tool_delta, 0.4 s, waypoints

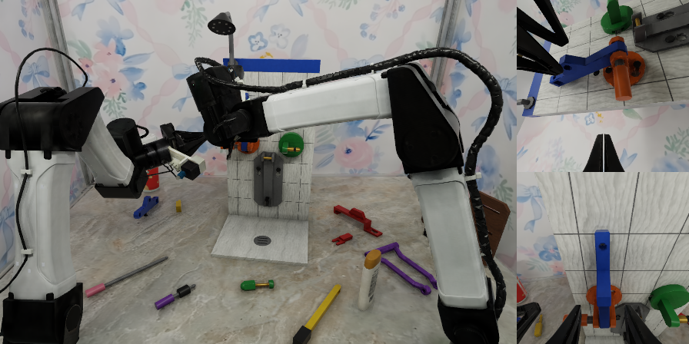R -38 188 714, 14 19 97, 99 0 -14, 41. L -135 236 759, 85 -19 49, 3 94 33, 0. Camera 484, 0 40 92, 100 -1 0

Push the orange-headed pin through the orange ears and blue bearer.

R499500501500500500501 L519517508495512491500
